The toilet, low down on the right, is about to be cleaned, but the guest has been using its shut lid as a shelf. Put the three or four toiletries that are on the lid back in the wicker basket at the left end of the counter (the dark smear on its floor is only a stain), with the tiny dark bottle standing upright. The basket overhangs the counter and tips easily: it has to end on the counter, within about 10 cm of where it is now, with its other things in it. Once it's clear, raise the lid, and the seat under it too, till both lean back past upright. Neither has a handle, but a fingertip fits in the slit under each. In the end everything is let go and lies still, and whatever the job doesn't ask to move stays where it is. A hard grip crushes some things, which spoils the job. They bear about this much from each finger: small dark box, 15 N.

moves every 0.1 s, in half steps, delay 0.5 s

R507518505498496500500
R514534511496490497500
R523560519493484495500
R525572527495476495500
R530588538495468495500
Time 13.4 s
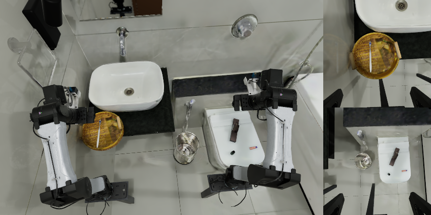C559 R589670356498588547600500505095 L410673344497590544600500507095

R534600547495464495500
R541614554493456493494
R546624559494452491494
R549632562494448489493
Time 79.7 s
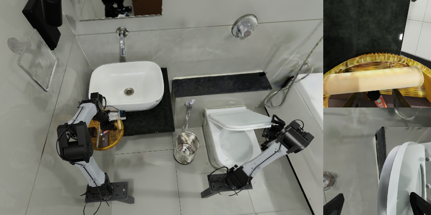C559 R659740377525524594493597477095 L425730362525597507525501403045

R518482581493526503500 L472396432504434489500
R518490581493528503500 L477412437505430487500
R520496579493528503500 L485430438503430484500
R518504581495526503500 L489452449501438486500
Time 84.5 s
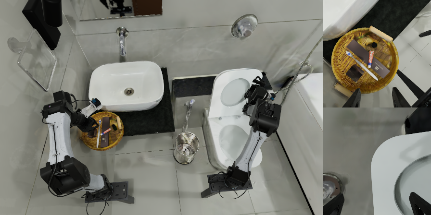C559 R642722427537515592494599487095 L414697347524593527576500435045

R498504502
R496504501
R498502502
hold
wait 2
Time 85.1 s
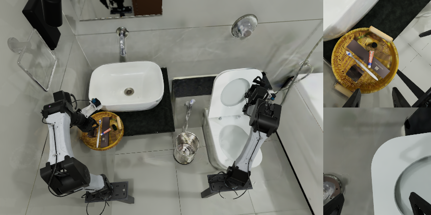C559 R642722427537515592494599486095 L414697347524593528576500435045

hold
hold
hold
hold
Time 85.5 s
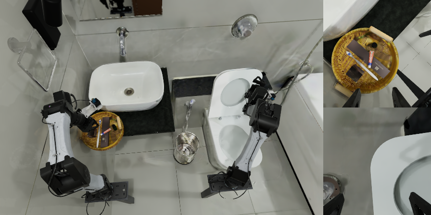C559 R642722427537515592494599486095 L414697347524593528576500435045

hold
hold
hold
hold
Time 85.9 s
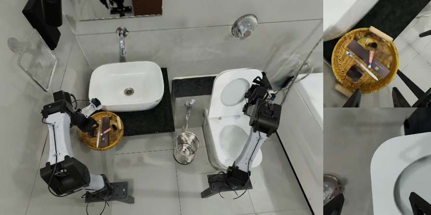C559 R642722427537515592494599486095 L414697347524593528576500435045

done
